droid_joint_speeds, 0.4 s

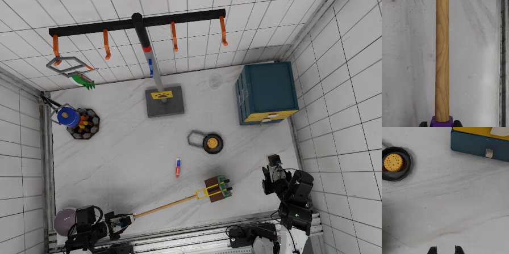R joints -26 59 52 -49 -23 -29, 268 -363 192, 63 12 -77, 18 -98 -1, 17. L joints 4 60 24 -48 47 78, 148 190 75, 11 -73 -68, -98 -19 4, 20. Camera 283 -74 1164, 19 -3 -98, -14 -99 0

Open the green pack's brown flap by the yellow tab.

[0.00, 0.00, 0.00, 0.00, 0.00, 0.00, 0.82, -0.23, -0.09, 0.02, 0.09, -0.09, -0.32, 0.90]
